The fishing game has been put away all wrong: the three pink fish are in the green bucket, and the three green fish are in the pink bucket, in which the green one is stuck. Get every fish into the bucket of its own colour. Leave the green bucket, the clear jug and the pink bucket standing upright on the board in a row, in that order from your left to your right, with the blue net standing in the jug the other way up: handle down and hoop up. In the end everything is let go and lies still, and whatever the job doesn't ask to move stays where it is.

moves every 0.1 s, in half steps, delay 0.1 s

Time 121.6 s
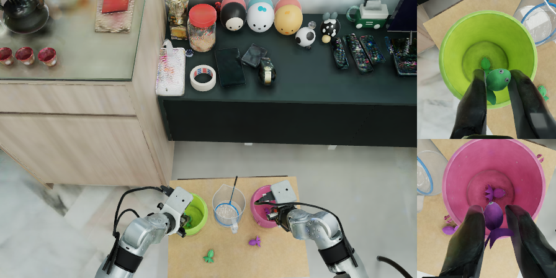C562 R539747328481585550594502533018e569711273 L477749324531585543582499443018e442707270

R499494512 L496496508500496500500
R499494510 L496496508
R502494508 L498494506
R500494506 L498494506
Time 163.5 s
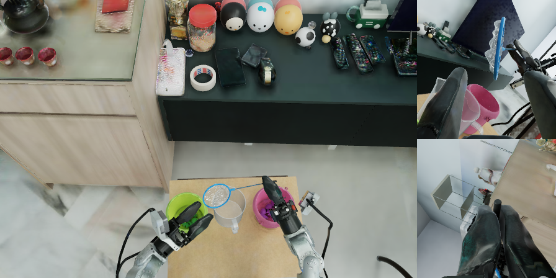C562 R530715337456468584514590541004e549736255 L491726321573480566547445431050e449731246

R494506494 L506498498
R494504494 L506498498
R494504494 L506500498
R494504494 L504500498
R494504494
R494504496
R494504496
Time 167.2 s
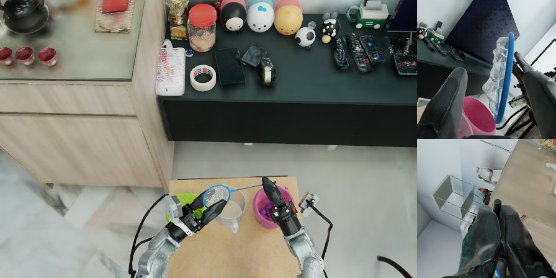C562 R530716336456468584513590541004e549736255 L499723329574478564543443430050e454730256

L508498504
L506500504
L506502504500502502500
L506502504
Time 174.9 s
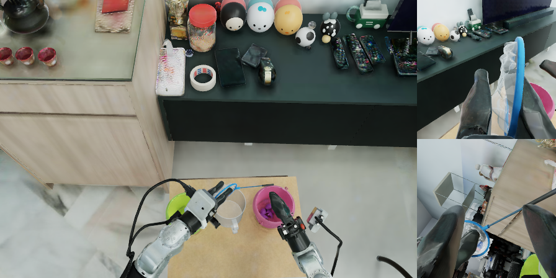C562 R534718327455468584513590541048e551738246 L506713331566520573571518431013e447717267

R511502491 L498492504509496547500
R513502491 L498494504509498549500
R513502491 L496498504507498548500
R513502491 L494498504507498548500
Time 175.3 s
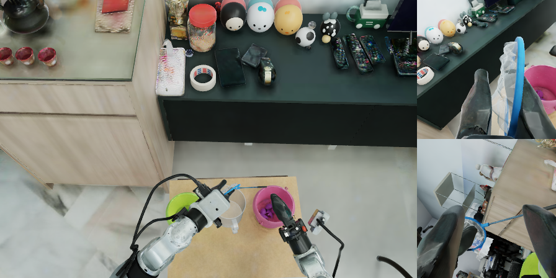C562 R535718325455468584513590541048e552738245 L507711331561532573562538432013e447710272

R511502491 L494500504505500546500
R511504491 L492500506505502546500
R510502495 L490500507504500530500
R510502495 L487502509503498526500
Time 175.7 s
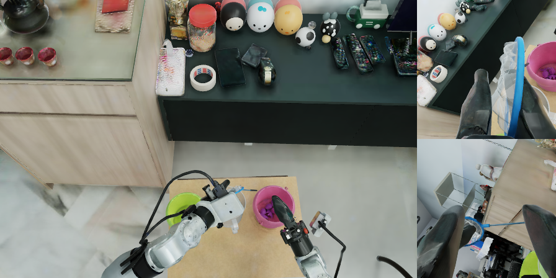C562 R535718324455469584513590541048e552738244 L508711329554544571547555431013e449702277

R510502493 L489498509502500528500
R510502493 L491492512504500528500
R510502493 L489496511503500526500
R510502495 L489496511503500524500
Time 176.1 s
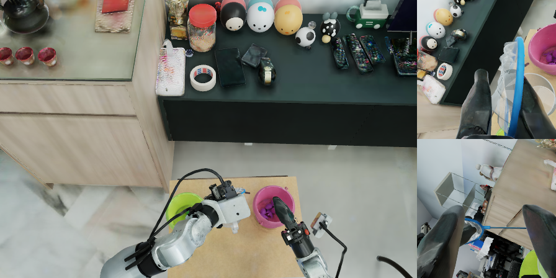C562 R536718324455468584513590541048e552738243 L509711329549552570534562429013e450696279

R510504495 L491492512503500522500
R510502495 L489492513503500520500
R510502493 L489490513503500518500
R508502492 L491490512501502518500
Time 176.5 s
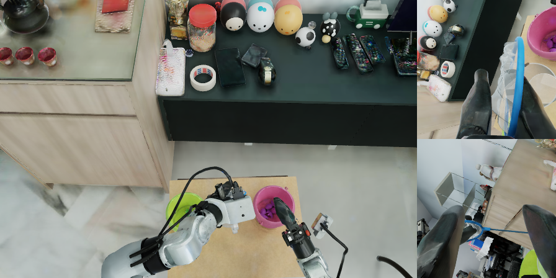C562 R536718323455468584513590541048e553738243 L509711328544560567520566428013e453689281

R508502494 L491488512503502520500
R508502494 L491488514503502520500
R510504495 L491490514503498512500
R510504495 L491490514503498510500
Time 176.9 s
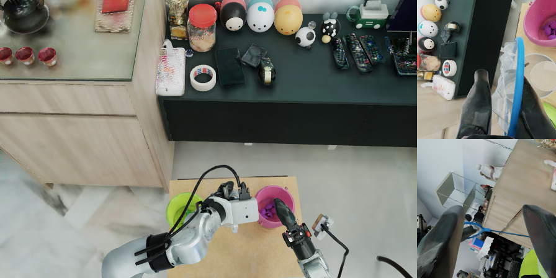C562 R536718323455468584513590541048e553738242 L509711328540565565509568427013e454684281

R510502495 L495486514503502512500
R510502495 L497482514503504516500
R510502495 L497484514503504518500
R508504494 L495488514503502512500
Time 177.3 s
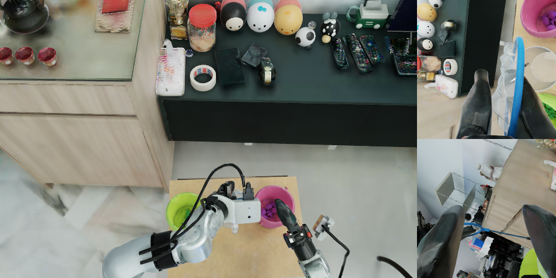C562 R537718322455468584513590541048e553738242 L509711328536569563499567426013e456681281

R508504494 L495488514
R508502496 L495486514
R508502496 L495482516506494496500
R508502496 L495482514504494496500
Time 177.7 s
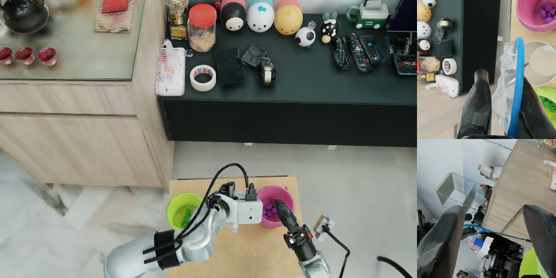C562 R537718322455468584513590541048e553738241 L509712328534571561495566425013e457679281

R508502498 L495482516506494496500
R508504498 L495480516506494496500
R508504498 L497480514506496496500
R506504498 L497482514506496496500
R506504498 L497482514506496496500
R508504498 L495482514504496496500
R506504498 L497482514504496496500
R508504498 L497482514506496496500
R508504498 L495480516506494496500
R506504498 L495480516506494496500
R506504498 L495480516506494496500
R506504498 L495482516506494496500
R508504498 L495482514506496496500
R508504498 L497482514506496494500
R506502498 L497482514506496494500
R506504498 L497482514506496496500
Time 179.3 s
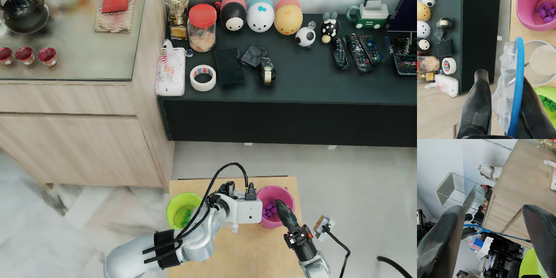C562 R537718322455468584513590541048e553738241 L509712328534571561495566425013e457679281

R506504498 L497480514506496496500
R506504498 L497480514506496496500
R506504498 L497482514506496496500
R506504498 L497482514506496496500
R504502498 L497482514506496496500
R504502498 L497482514506496496500
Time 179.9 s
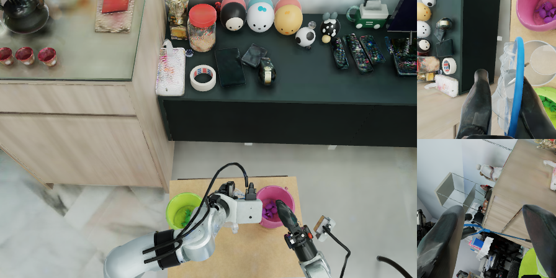C562 R537718322455468584513590541048e553738241 L509712328534571561495566425013e456680281

R504502498 L496492508508498496500
R504500498 L496504502508500498500
R504500498 L496516494508502500500
L499518490508504502500
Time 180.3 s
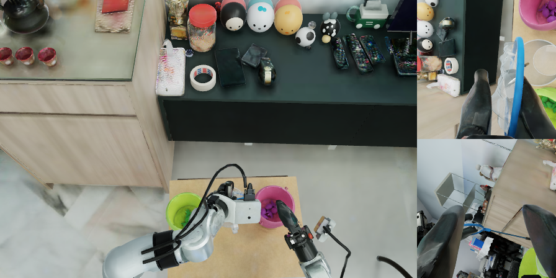C562 R538718322456469584513591541048e553738241 L509714327535569563495569427013e455682281

L496522496506502500500
L498524502506500500500
L498528506
L500528506
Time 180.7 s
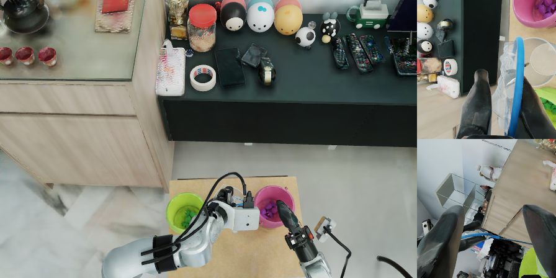C562 R538718322456469584513591541048e553738241 L508718327535569564494570429013e455685281

L500528506506500500500
L502528506
L502528504
L502518504
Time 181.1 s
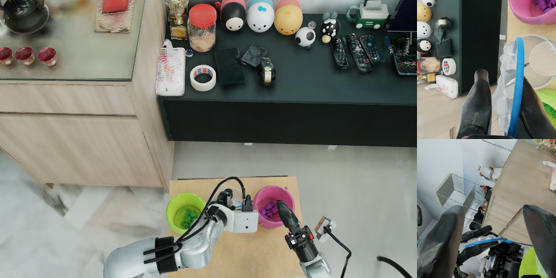C562 R538718322456469584513591541048e553738241 L508725327535568565493571430013e454689281

L500518506
L502522506504502498500
L502530506
L502530506506500500500
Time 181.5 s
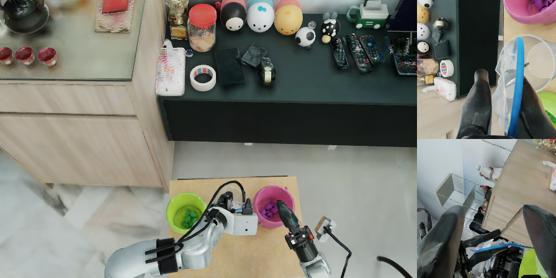C562 R538718322456469584513591541048e553738241 L509730327536567565492571430013e454692281

L500528508
L500528508
L500528508
L500520506
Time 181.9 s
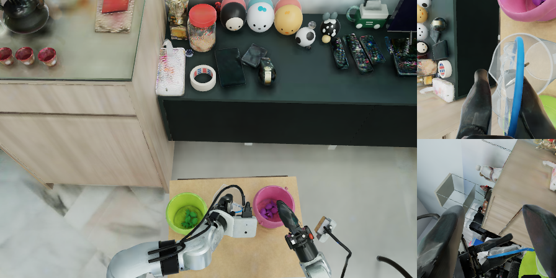C562 R538718322456469584513591541048e553738241 L509735328535567566492572431013e455695281

L500520506504500500500
L500524506
L500530506
L500522506
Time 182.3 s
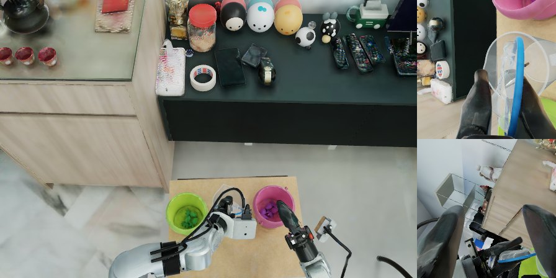C562 R538718322456469584513591541048e553738241 L509740328535566566492573432013e455698281

L500516504
L500516504
L500510502
L500504502
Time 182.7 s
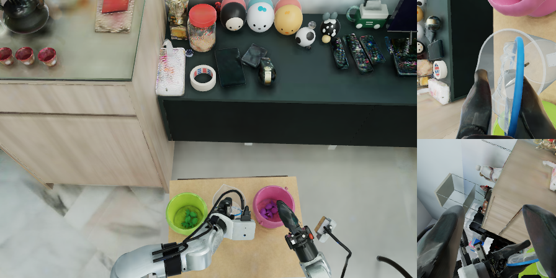C562 R538718322456469584513591541048e553738241 L508743328535566566492573432013e455699281

L500500502504500498518
L500500502502500498518
L502498502502500498511
hold
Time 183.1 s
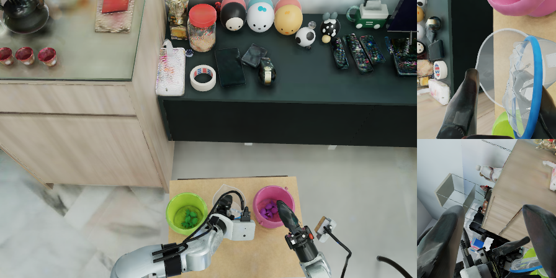C562 R538718322456469584513591541048e553738241 L509743328536565567492573432030e455700280

hold
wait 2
L493486490
L487476475
L486468463
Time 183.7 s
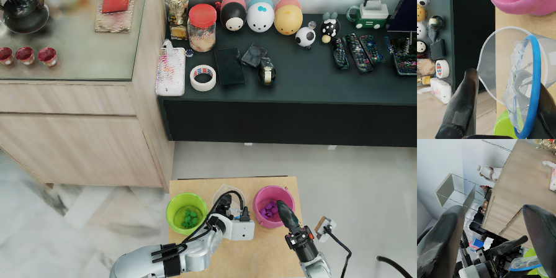C562 R538718322456469584513591541048e553738241 L507741328535564568492575434030e454699280

L486470459
L484466459
L484464461
L481446453
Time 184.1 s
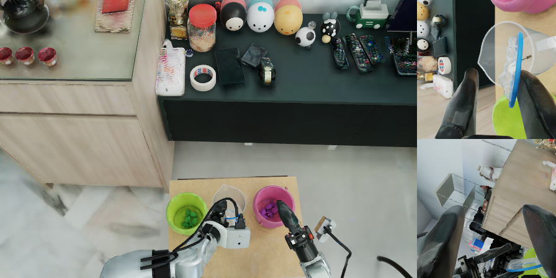C562 R538718322456469584513591541048e553738241 L503734320535564568493574433030e449696278

L475428445
L484448459
L493478476
L498498492
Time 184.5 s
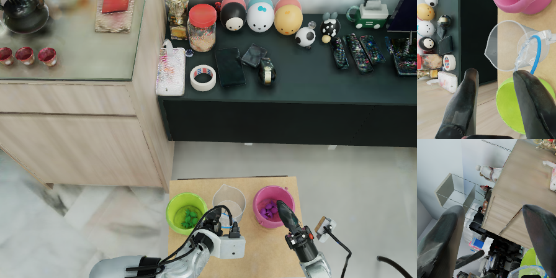C562 R538718322456469584513591541048e553738241 L501726315536564568493574434030e446693277

L500502496
L498502498
L498502496
L498504496
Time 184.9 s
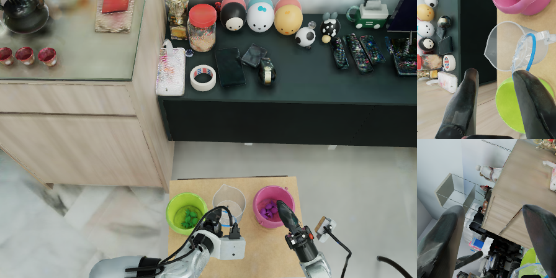C562 R538718322456469584513591541048e553738241 L501725315536564568493574434030e446693277

L500504496
L500504498
L498504498
L498504498
L498504498
L500504498
L500504496
L498504496
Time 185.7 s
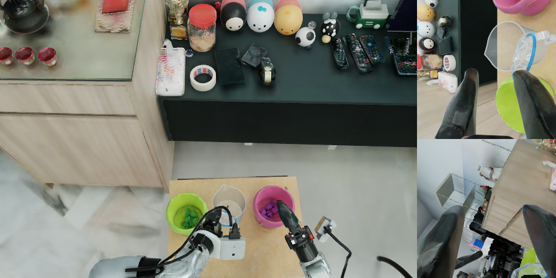C562 R538718322456469584513591541048e553738241 L501725315536564568493574434030e446693277

L498504498
L498504498
L498504498
L498504498
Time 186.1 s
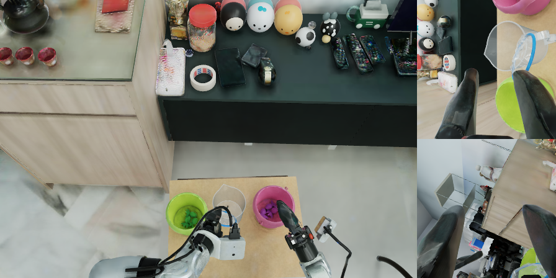C562 R538718322456469584513591541048e553738241 L501725315536564568493574434030e446693277

L498504498
L498504498
L500504498
L500502498
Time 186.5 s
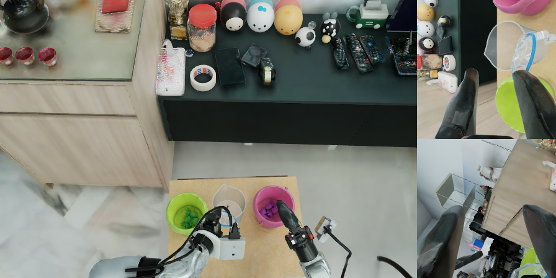C562 R538718322456469584513591541048e553738241 L501725315536564568493574434030e446693277

L500502498
L500504496
done
